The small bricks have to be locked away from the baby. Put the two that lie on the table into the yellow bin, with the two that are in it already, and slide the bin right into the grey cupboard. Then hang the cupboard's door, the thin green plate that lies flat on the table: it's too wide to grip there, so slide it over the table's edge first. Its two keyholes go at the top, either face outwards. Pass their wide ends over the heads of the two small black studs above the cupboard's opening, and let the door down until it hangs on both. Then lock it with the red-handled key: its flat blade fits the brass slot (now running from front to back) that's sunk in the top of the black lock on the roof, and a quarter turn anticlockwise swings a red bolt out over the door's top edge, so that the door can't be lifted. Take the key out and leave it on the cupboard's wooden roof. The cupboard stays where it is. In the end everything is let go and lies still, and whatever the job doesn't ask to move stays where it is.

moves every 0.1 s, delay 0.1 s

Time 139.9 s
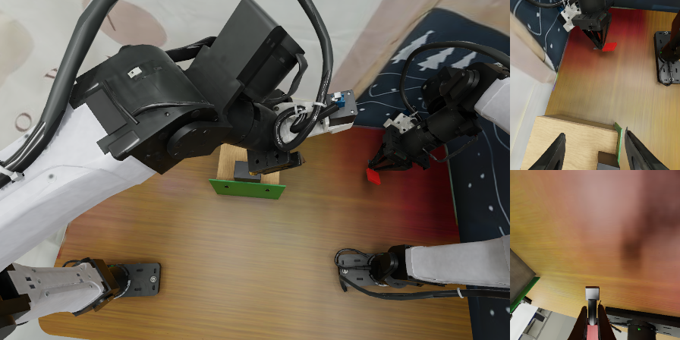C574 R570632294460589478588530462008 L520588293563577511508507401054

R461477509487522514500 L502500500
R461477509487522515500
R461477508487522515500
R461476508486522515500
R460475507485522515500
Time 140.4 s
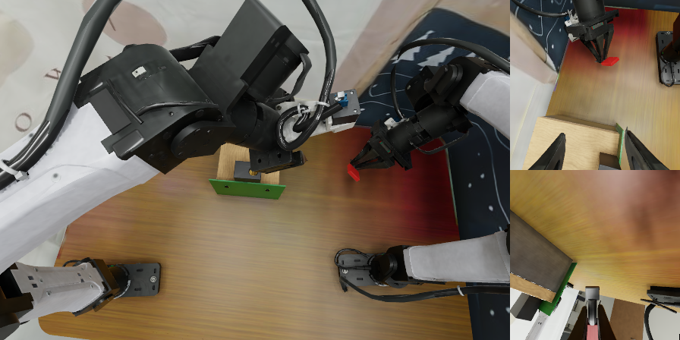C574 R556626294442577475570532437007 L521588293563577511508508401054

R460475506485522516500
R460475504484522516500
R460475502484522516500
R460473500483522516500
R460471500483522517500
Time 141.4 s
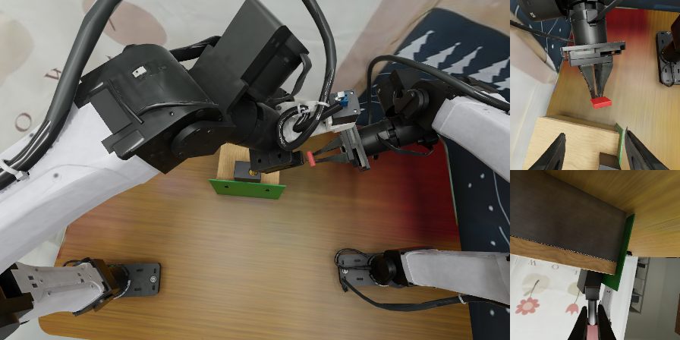C574 R532616295414549486528522406007 L521588293563577511508508401054

R486482497488509508500
R487485498490508508500
R488485497491507507500
R489485496491506507500
R490486497492505506500
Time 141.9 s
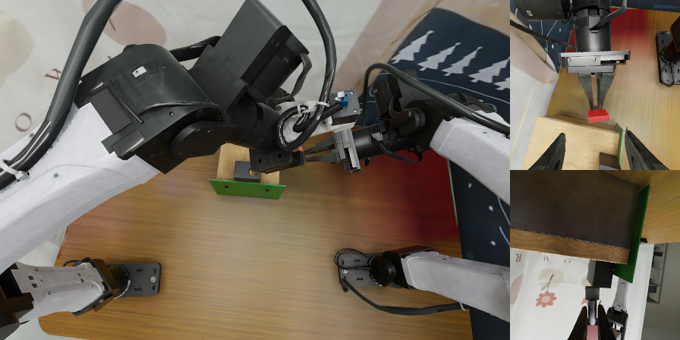C574 R527613295410542491517515403007 L521588293563577511508508401054

R490487496492505506500
R490487497492505506500
R493488496493504505500
R496490496493503504500
R498491497496501503500
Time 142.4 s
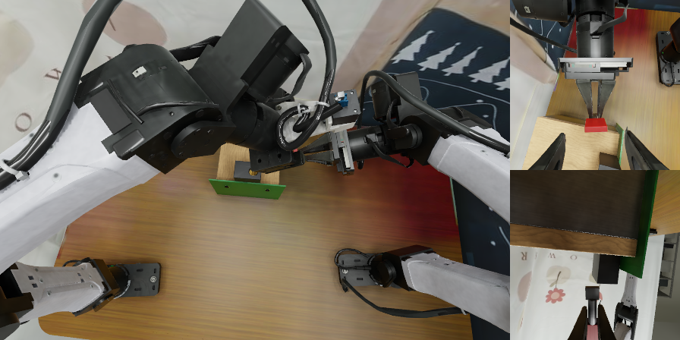C574 R523611295408538494510509401008 L521588293563577511508508401054

R498491498498500503500
R498491498500500503500
R498491498500499503500
R499492499501499503500
R499495500
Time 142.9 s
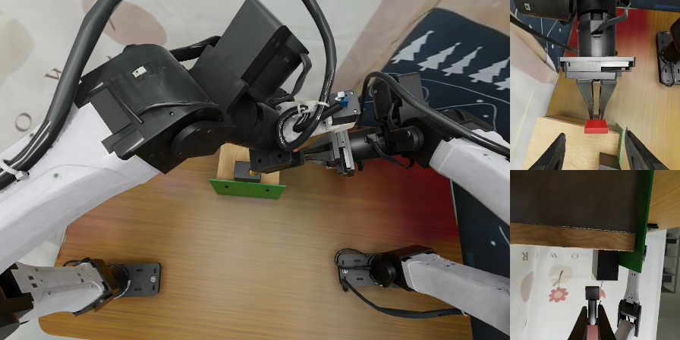C574 R523610294407537494509506401007 L521588293563577511508508401054

R499496501
R500498501
R500498501
R500498501
R500498501
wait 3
L501507500
L503515499
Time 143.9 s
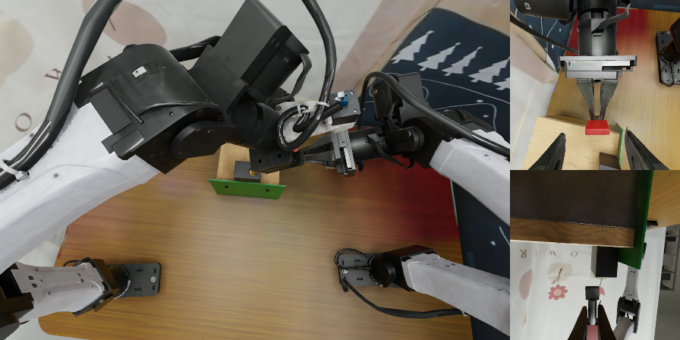C574 R523609294407535493509506401007 L521588293563577511508508401054

L503522499499500500500
L500528497
L498520498
L498517498
L499516498
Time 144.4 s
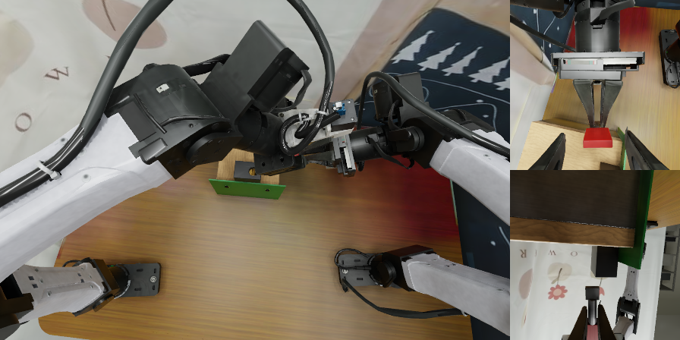C574 R523609294407535493510506401007 L523593293563576511508508401054

L499517498
L498514497
L498514498
L498515498
L499516498
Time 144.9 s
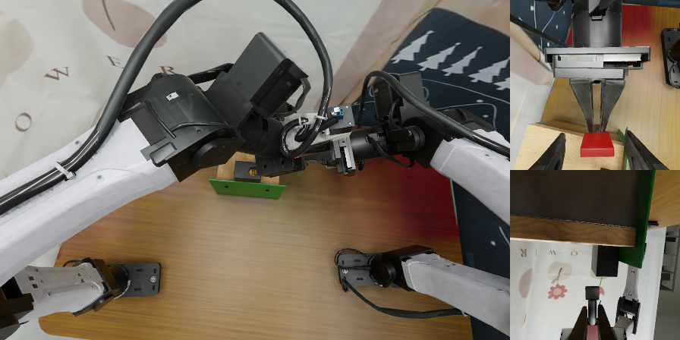C574 R523609294407535493510507401007 L523596294564576511508508401054

L499517498
L498515498
L497513498
L497511498
L497510499
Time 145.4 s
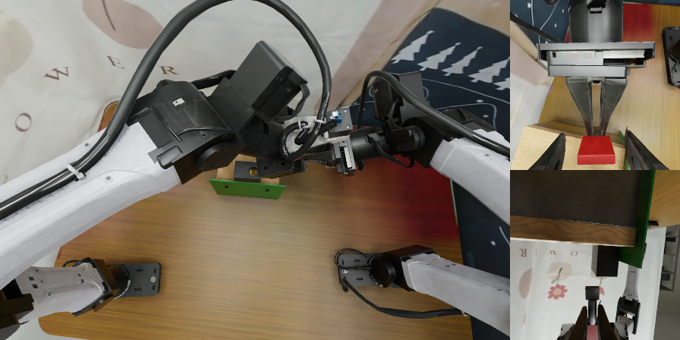C574 R523609294407535493510507401007 L524598293564576511508508401054

L497510499
L497510499
L498508499
L498505499
L499502500
hold
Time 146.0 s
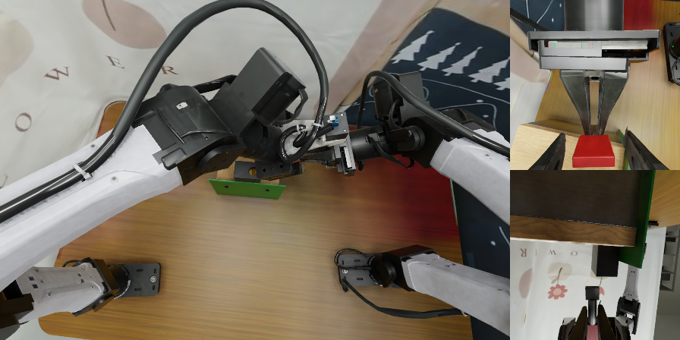C574 R523609294407535494510507401007 L523601293563577511508507401054

hold
hold
L500500500500499499492
L500500500500499499492
L499499500500499500484
L499497500501500500484
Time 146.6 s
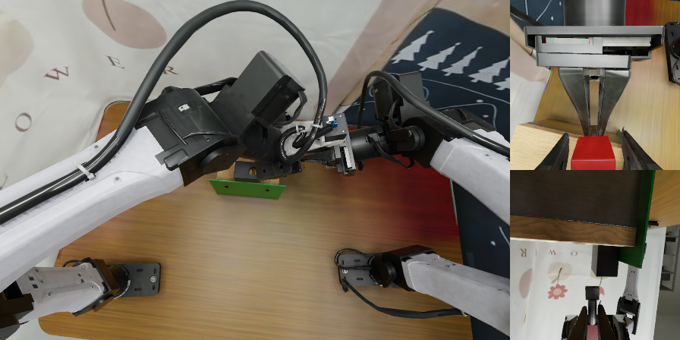C574 R523609294407535494510507401007 L523602293563577511509506401044

L500497500501500500484
L500497500501500500484
L500496499500501499484
L500496499500500499484
L500496499500501499492
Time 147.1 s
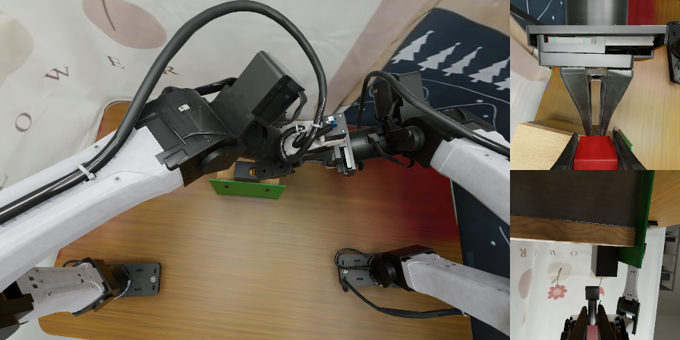C574 R523609294407535493510507401008 L523602293563577511509507401030

L500497499500501499492
L500497499500500499492
L500497499
L500497499
L500497499
L500497499
L500497499
L500497499
L500497499
L500497499
L500497499
L500498500
L500498499
L500498500
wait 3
R500502500499500500518
R500502500499500500518
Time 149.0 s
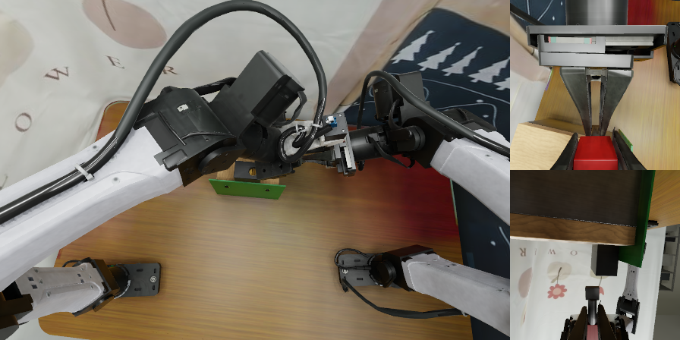C574 R523609294407535493510507401010 L523601293563577511509507401030

R500502500499500500511
L500506502
L500508503
L500508503
L500507503
L500507503
R512497501 L500507503
R524492501 L500507503
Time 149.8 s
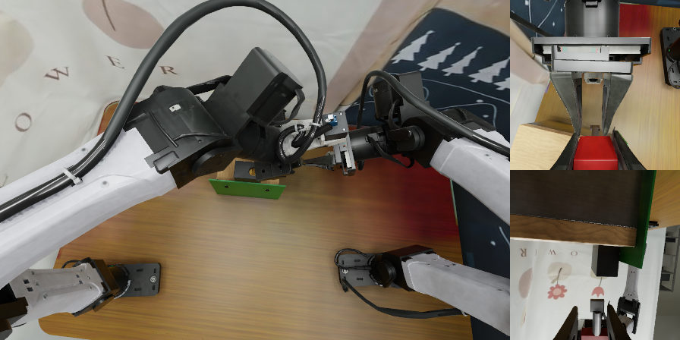C574 R523609294407536493510505401024 L523599292565576511509506401030

R531486505504500501500 L500506503
R532482509511498503500 L500503502
R520486508514497503500 L497493500501501501490
R509492507515496504500 L494485498
R501495503511497503500 L486476495500505502490
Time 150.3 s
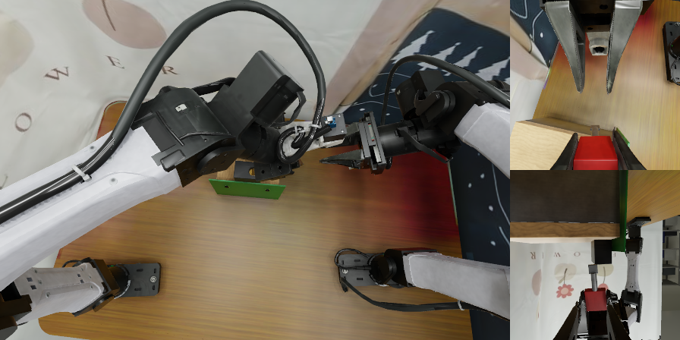C574 R534606294407537493508500400024 L522601292562578510509505401030

R501496502506499502500 L478470492501508502490
R501496502503500502500 L485473494502508499490
R501496501 L484474495502509498490
R500496502 L481474492501509499490
R500497501 L480474492501510499490
